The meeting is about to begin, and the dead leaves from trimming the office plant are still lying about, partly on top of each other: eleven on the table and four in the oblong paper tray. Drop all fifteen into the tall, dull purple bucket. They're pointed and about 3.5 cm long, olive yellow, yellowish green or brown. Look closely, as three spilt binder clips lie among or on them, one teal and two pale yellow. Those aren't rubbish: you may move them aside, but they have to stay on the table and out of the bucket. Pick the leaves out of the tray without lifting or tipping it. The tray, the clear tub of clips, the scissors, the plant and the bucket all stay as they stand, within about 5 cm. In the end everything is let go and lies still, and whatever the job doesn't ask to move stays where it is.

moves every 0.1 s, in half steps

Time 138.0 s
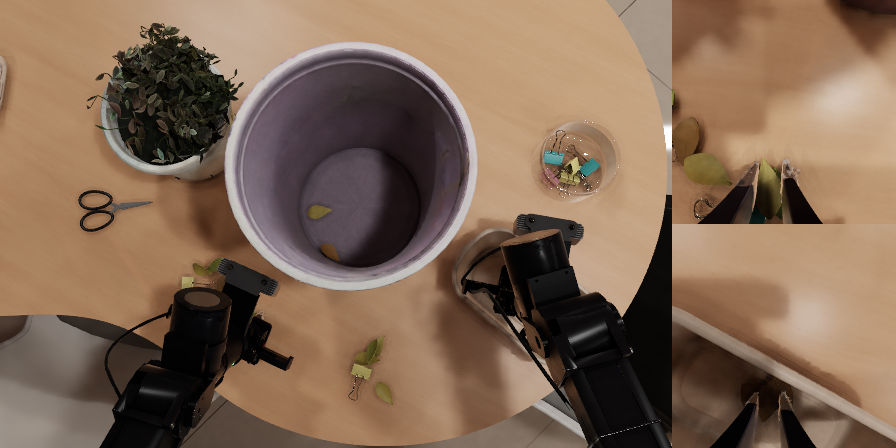C581 R545710256507597522598498479015 L453713247516593534591500458017

R497494500 L498492493
R497486500 L499472494
R497454500 L491448477
R498424499 L484428466
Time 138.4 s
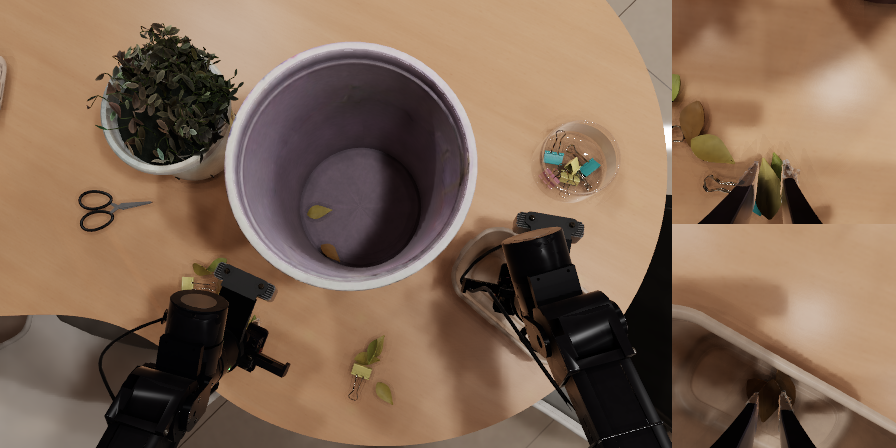C581 R544706257506597522598499479015 L452708244515594531591499458017

R501416496 L490432478
R505424491 L495454493
R505450491 L498476499
R505476491 L500482503
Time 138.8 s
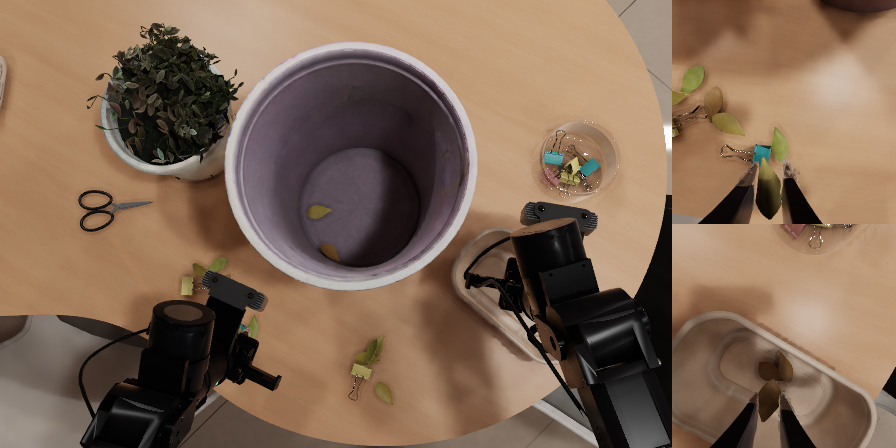C581 R544696257505597523598499479015 L451701242515594530591499458017

R505492491 L500486503
R504492495 L501488506
R504492495 L501488506
R504490495 L501488506
R503492497 L502490504
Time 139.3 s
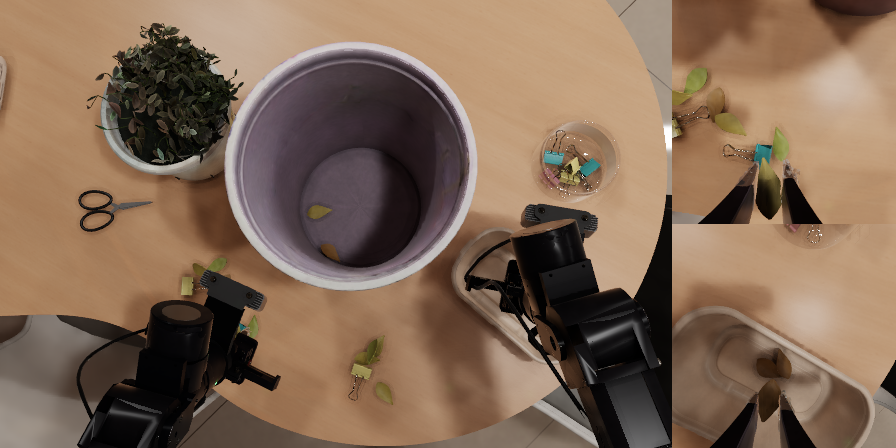C581 R544696256506598521598499479015 L451700242515594531591499458017

R503492500 L502494501
R502492501
R502494501
R502496501
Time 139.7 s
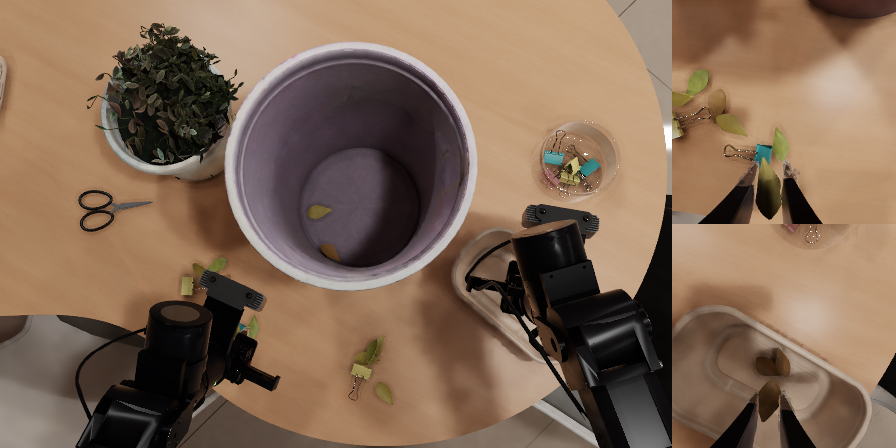C581 R544695256506597522598498479015 L451700242515594531591499458017

hold
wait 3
R504468495510492503490 L502466501505502497490
R506438492519486508490 L503434503514504493490
R497402497531480513490 L505398507519506490490
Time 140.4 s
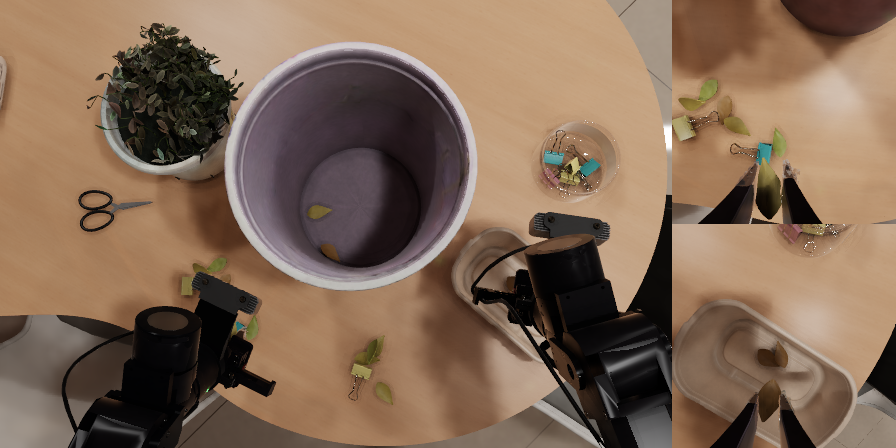C581 R545687255503595530599503484015 L451691243519591537590499456017

R487388500535476514490 L508386509520508488490
R473390501534474513490 L512384510517508489490
R459394505533474514490 L517386511517508489490
R444400511531472513490 L521390518516508487490
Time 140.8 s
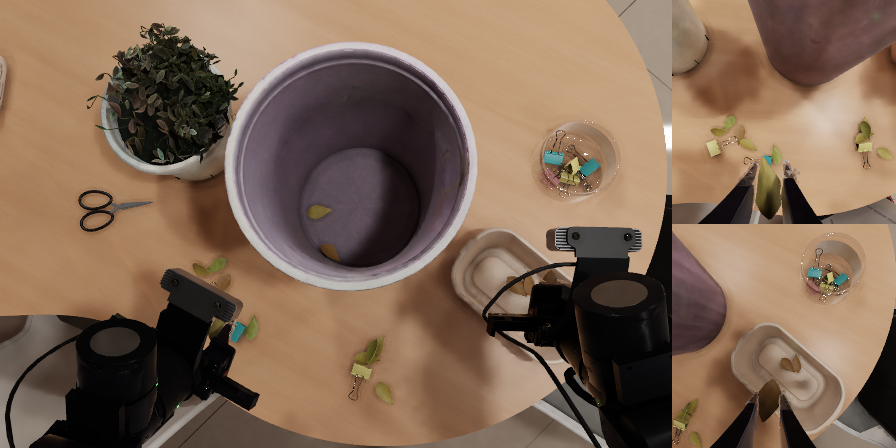C581 R541665255490586549599512499015 L454667246528583548588498452017

R435402519533472514490 L525392523516508487490
R423408530535474514490 L533398535517508489490
R415414536535474514490 L539408543516508490490
R421436538529478512490 L541434547512506492490
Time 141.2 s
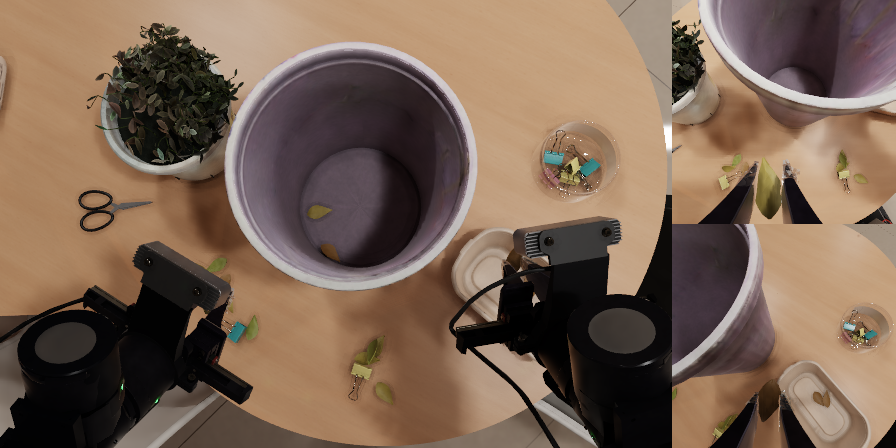C581 R527647260475572564597519517015 L460646255536573558585499448017

R430460540524480509490 L541454545509506492490
R437474541520482507490 L538466548508504491490
R454482530516486506490 L526480532504502493490
R452484533518486507490 L529488537505502494490
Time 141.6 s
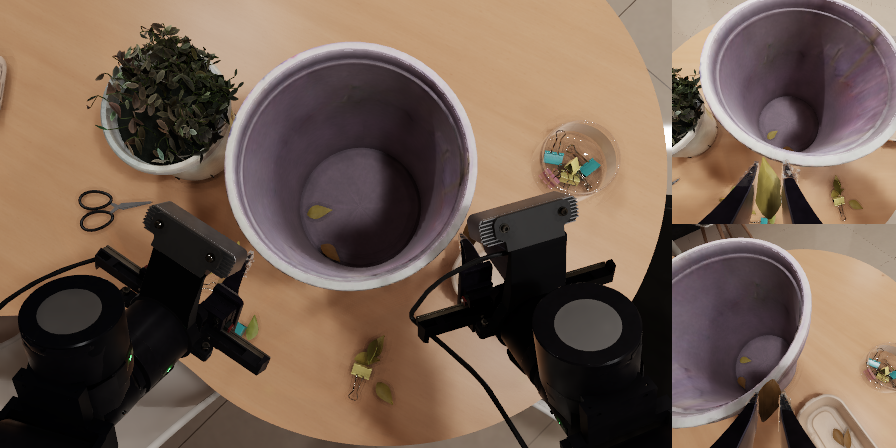C581 R518642266466563570594520527015 L466638263541568561584499445017

R447484542518486507490 L536492548508504494490
R443486543518484507490 L540496552508504494490
R451490534515486507490 L534496547508504494490
R471494522512490505490 L519496527504502495490
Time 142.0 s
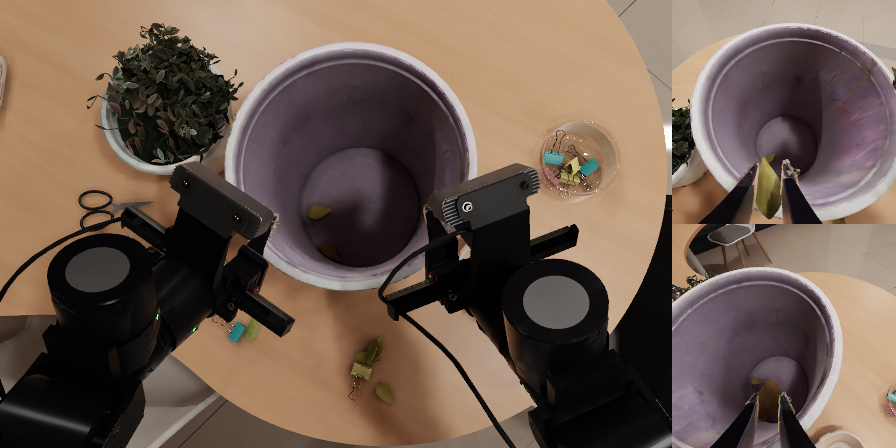C581 R510640272460556572591520535015 L472637271545563563582499443017

R475494521512492505490 L516500521504500495490
R474496522512490505490 L516504524504500495490
R471502522512490505490 L519506527505502494490
R473502519510490503490 L516506524504502495490
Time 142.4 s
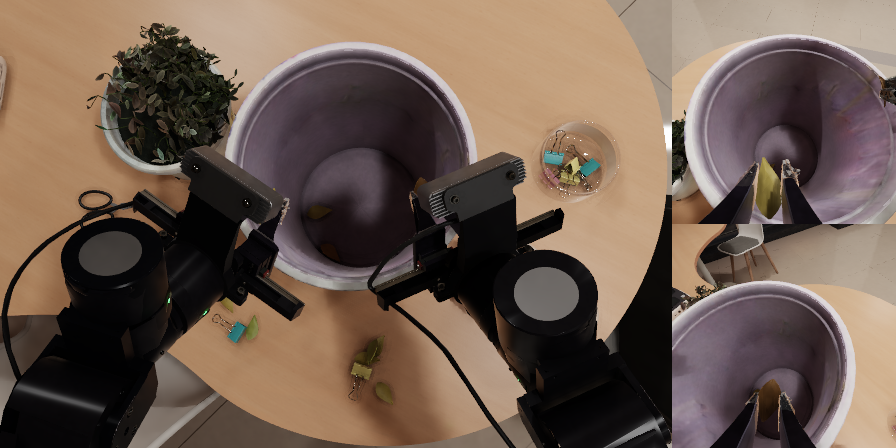C581 R506639275456551574590520539015 L474637275547561564581499442017

R477498518510492503490 L515502520505502497490
R479500516507492504490 L513502519505500497490
R479498516507492504490 L513502519504502495490
R480500515510490503524 L513504519504502495523
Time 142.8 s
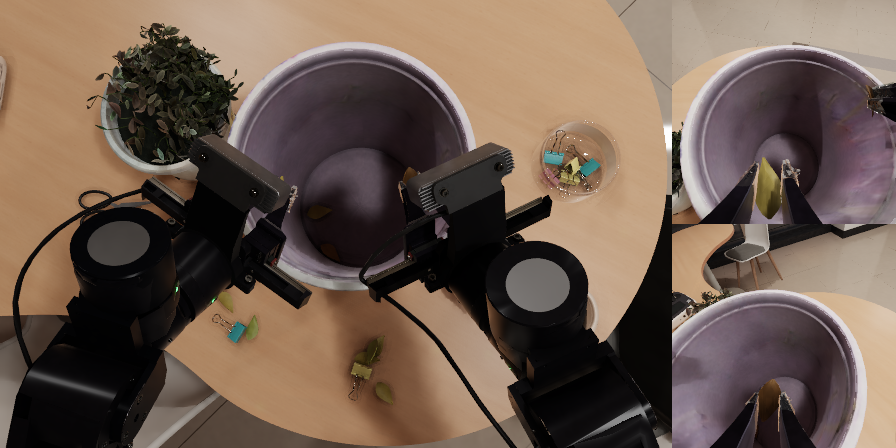C581 R504639278453547575588520542017 L476637277548558565581499441019

R481500513512488505524 L513506516505502494523
R485500508509492505518 L508502512505500497517
R492492504507494504500 L505498507
R496488502506496502500 L502492504
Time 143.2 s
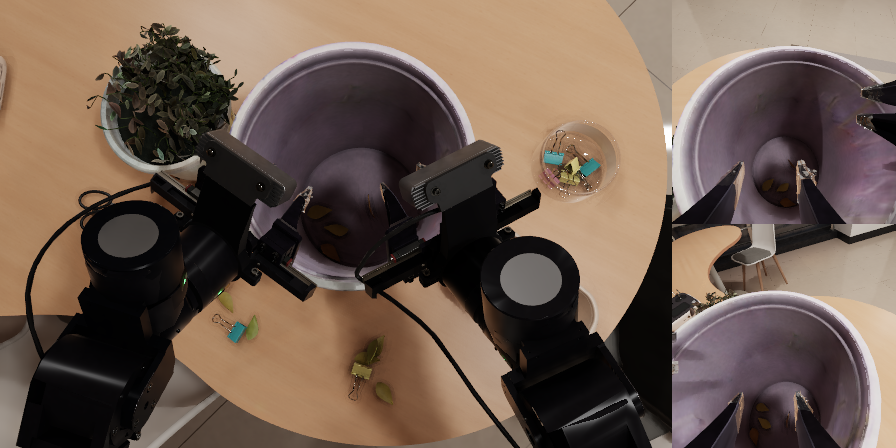C581 R502641279451545575587520545037 L477639279549557565580499440037

R496488502506496502500 L502494504
R496490502 L500494503
R496492502 L500494503
R497494500 L500496503
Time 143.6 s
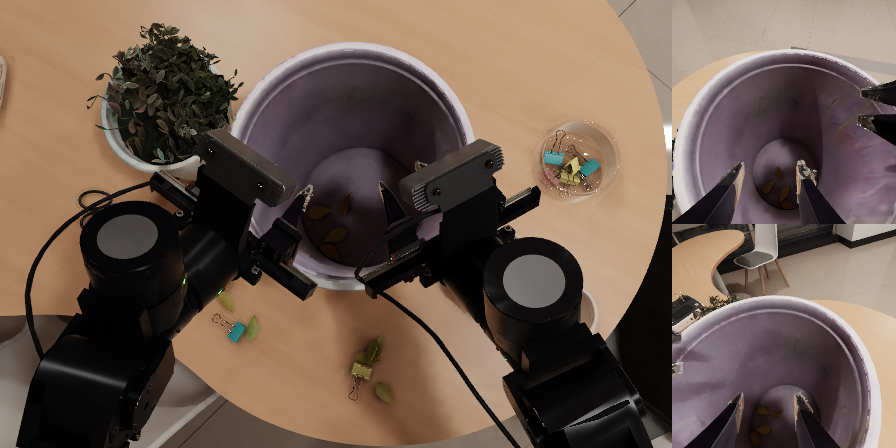C581 R502640279450543575586520547037 L477638279550556566580499441037

R497496500
hold
hold
R514498486496496492500 L487502481498510506510
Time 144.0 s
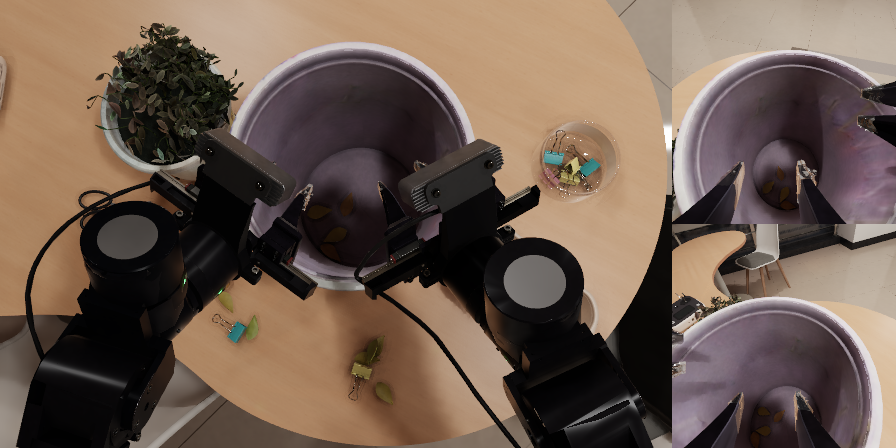C581 R502639279449543574586519548037 L477638279550556566580499440040

R529496472492490485500 L477504462495520512510
R544498456487488481500 L466510441492528516506
R554502451487486478500 L459518434492528519500
R546510458487488481500 L468522442492524516500
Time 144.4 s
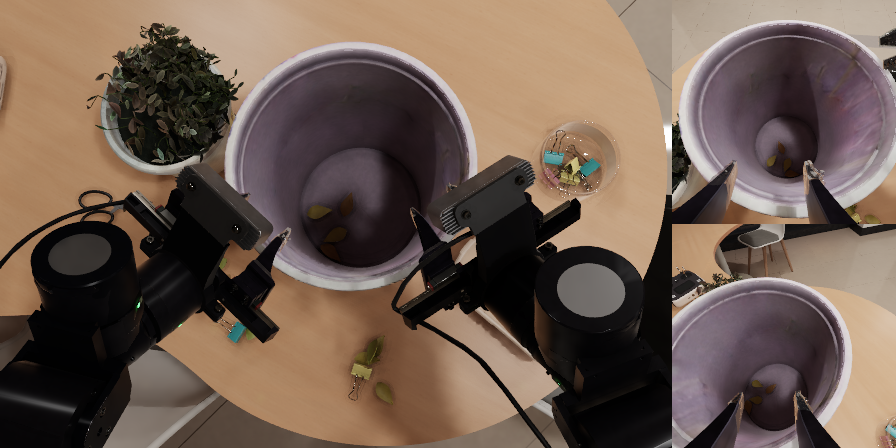C581 R511637272449553568584513553037 L471639269553563557571504430047

R543524461487488481500 L471528444492526516500
R546532458485486480500 L466536441492528516500
R541530464489488483500 L468534447493524515500
R541540469487488481500 L470538452493526515500
